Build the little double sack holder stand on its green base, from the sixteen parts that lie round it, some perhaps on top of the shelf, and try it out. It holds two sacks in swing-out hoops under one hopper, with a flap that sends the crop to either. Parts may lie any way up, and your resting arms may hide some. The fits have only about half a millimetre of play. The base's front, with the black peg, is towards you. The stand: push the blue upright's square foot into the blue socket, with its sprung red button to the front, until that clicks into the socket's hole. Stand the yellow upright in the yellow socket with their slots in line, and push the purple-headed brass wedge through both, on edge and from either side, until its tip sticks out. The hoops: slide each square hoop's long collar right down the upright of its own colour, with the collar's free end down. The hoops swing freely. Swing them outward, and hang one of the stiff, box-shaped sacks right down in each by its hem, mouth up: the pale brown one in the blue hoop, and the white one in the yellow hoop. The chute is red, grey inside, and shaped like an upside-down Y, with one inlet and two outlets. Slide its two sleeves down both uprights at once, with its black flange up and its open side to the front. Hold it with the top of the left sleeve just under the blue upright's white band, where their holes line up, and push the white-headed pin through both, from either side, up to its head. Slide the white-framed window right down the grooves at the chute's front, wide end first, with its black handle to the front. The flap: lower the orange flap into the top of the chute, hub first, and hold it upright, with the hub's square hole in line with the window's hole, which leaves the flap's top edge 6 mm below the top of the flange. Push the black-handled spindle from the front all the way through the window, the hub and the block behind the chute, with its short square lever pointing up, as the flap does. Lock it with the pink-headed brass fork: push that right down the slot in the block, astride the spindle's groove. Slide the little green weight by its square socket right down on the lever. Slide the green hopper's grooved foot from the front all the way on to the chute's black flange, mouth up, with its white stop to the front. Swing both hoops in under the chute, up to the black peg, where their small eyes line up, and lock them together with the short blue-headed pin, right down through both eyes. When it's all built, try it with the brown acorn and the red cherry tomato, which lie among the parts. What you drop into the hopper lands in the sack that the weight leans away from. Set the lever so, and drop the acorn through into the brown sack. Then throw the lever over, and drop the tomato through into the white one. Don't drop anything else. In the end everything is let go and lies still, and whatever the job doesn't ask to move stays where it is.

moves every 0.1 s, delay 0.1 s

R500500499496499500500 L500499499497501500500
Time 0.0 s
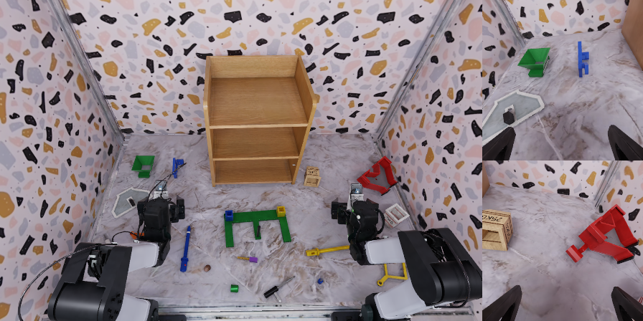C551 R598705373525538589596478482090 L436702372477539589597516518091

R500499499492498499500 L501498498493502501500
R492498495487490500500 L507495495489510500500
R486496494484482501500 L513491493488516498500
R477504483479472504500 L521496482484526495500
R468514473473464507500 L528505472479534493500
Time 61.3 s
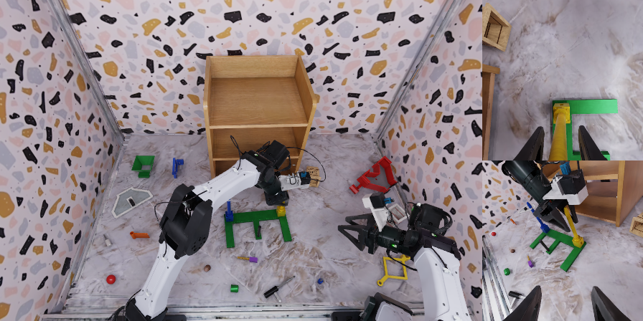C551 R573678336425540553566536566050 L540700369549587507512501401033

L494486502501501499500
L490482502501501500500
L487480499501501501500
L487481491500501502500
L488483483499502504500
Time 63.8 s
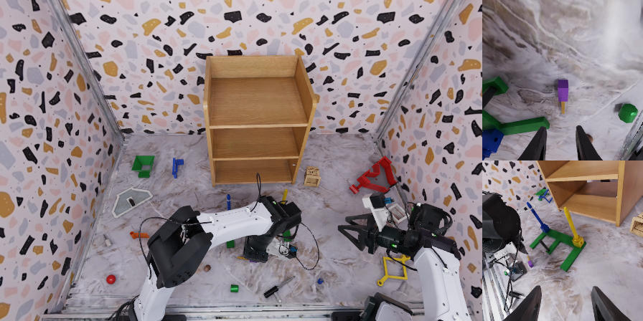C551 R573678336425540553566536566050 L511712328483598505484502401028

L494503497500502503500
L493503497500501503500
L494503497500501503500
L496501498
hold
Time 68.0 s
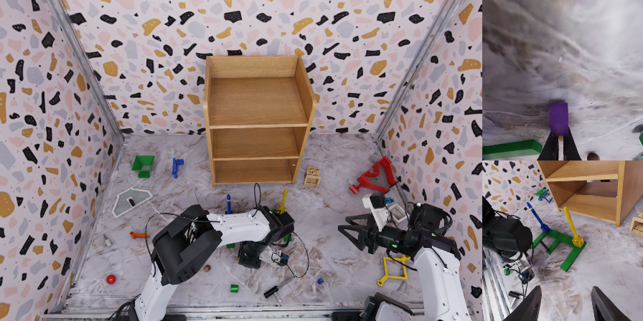C551 R573678336425540553566536566050 L505723328476597505481500402004

L519472497497498487497
L530480497495498479497
R500500501500501501500 L546484499494498469497
R500500501499502502500 L559484501493499461497
R497502497499497498484 L568479503492499455497
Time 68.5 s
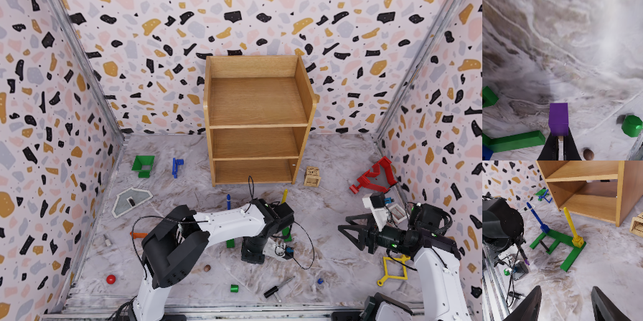C551 R573678337425540553566536566050 L512717327494600500485500401004

R494504493500491495484 L574474504492499451497
R489503488505482490491 L576471505490501449497
R484499484511475487500 L577470505488502448497
R481496482516472486500 L576460508487505446497
R480495481518471487500 L573451508487508444497
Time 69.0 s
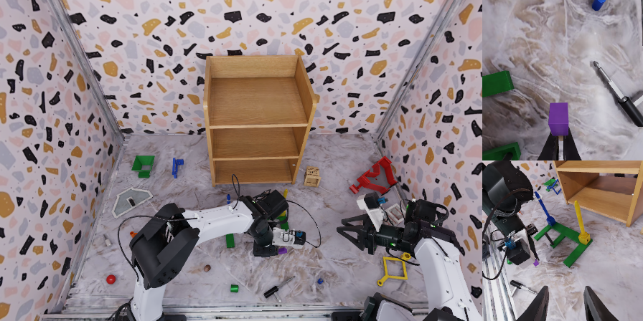C551 R571679334421544543558529576035 L532712329544589489488494401004

R480496488517478490500 L563446507487512445497
R481498495514484493500 L553447504488515447497
R482500502511491496500 L538453502492517453497
R484501507509494498500 L527455501496518459497
R487504504504497499500 L517468502499513471497
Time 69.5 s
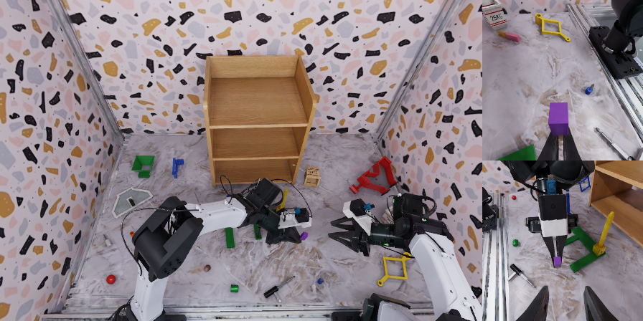C551 R563678331416545531538508592035 L548699333582550474475490404004

R490505501501497500500 L510480504500508482497
R495504499 L507488502501505489497
R497503499 L506493500501504493497
R499502499 L505495499501504494497
R499502498 L505497498500504495497
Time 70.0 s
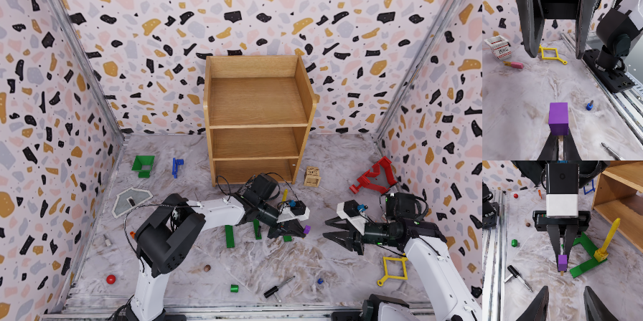C551 R560679332415544530536505593035 L550693335588536469469494405004

R498502498 L505497499500504495497
R498502498 L505497499500503495497
R499502498 L505497500501503496497
R500502499 L504495500501502497497
L503495500
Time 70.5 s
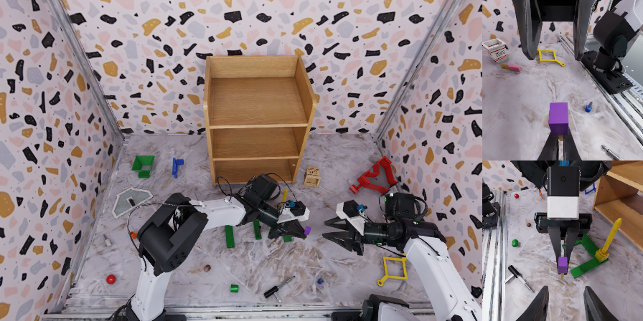C551 R560679332415544529535506593035 L551694334588534466466494406004

L503495501
L502496502
L501498501
hold
hold
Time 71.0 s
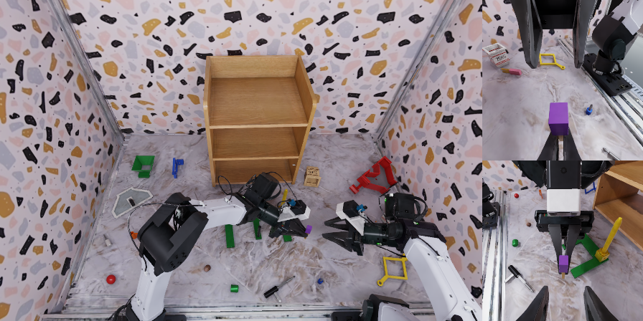C551 R560679331415544529535506593035 L551692335588532466465495406004

hold
R499502503499503498500
R498503507498505496500
R492503509499504495500
R488501512500503495500
R486502513501502496500
